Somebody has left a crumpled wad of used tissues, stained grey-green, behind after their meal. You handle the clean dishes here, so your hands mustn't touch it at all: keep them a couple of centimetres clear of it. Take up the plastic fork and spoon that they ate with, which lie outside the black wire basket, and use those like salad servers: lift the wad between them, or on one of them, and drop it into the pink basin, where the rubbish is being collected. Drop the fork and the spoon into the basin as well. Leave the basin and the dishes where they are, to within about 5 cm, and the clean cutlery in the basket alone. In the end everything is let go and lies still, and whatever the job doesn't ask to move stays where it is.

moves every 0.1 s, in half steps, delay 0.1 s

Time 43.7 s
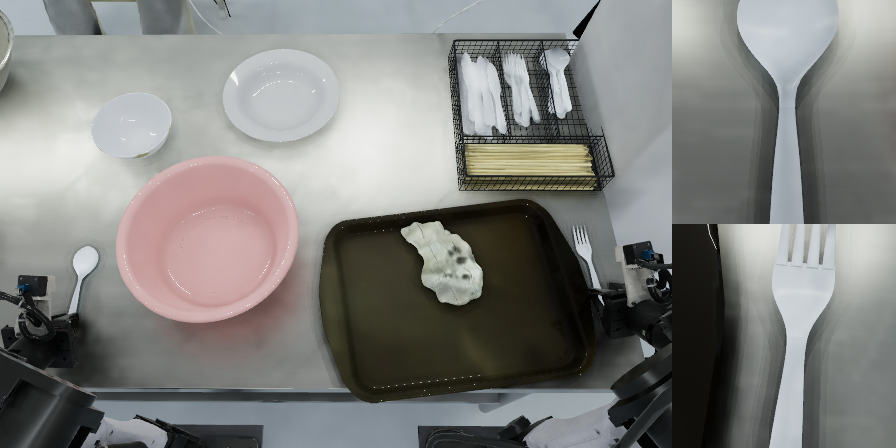C564 R611710323485572568598501521031 L391709311503570571600499497014

R503502499499500497486 L506510494
R504502499499502497486 L504510493
R507502498499502496487 L504510493
R509504497499502496490 L504510493
R509504497499502496491 L504510495
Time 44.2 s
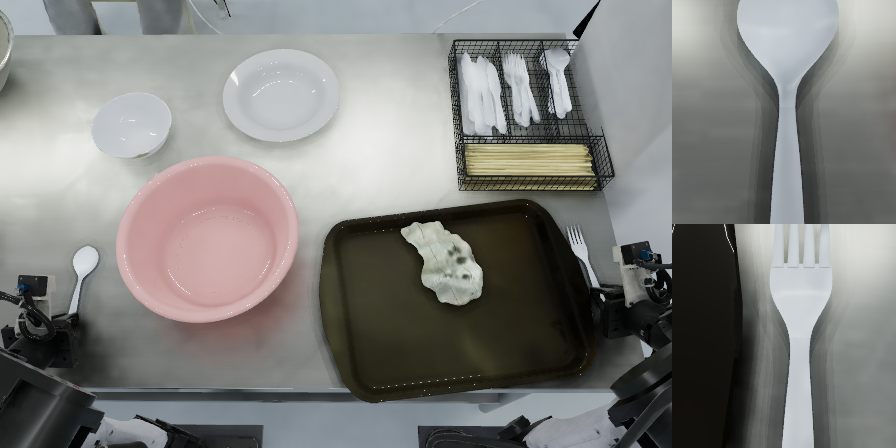C564 R609710323483572568598503522013 L391709311503570571600499497014

R511504497499502496492 L504510495
R511504497499502496495 L504508493
R509504497499502496495 L504510493
R509504497 L504510493
R511504497 L504508495
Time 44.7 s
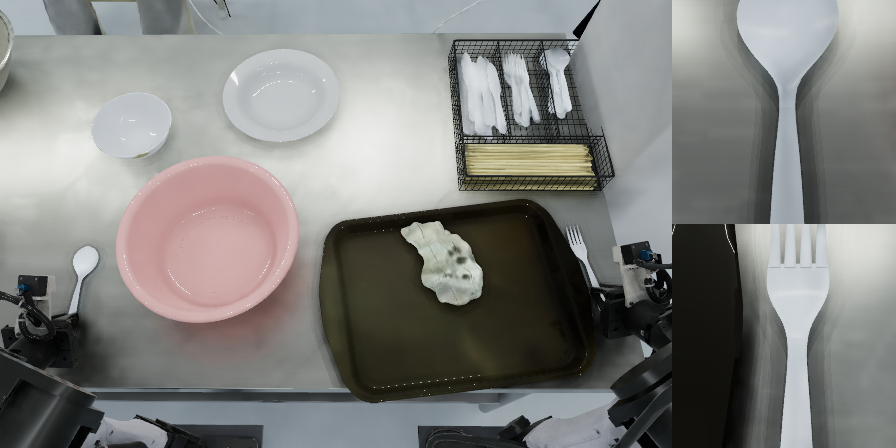C564 R609710323483572568598503522012 L391709311503570571600499497014

R509504497 L504508495
R509504497 L504510493
R509504497 L504510493
R509504497 L504510493
R509504497 L504510493
R509504497 L504510493
R509504497 L504510493
R509504497 L504510493
R509504497 L504510493
R509504497 L504510493
R509504497 L504510493
R509502497 L504510493494500498514
R509504497 L504510493494500498506
R509504497 L504510495
R509504497 L498510493493498502500
R509504497 L498510493494498500500
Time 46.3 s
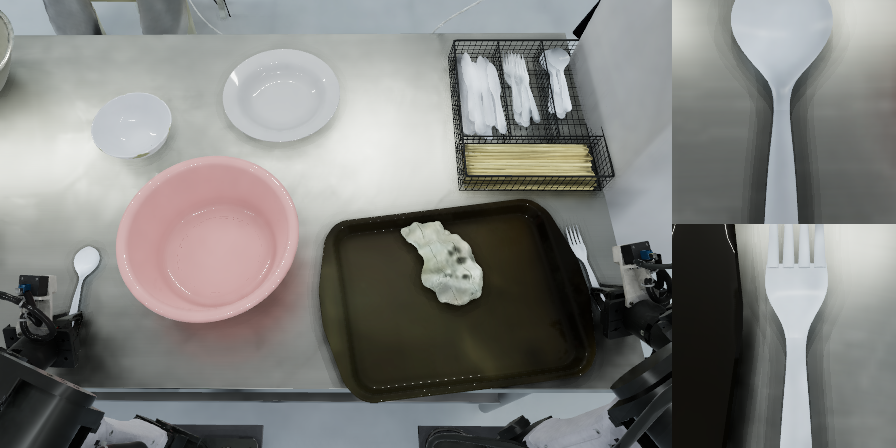C564 R609710323483572568598503522012 L392709312504570571600498496020

R509504497 L498510493
R509504497 L498510493
R509504497 L498510493496498501493
R509504497 L498510493496498501493
R509504497 L500510494494498500490
R509504497 L500510494494498500491
R509504497 L501510492494498500491
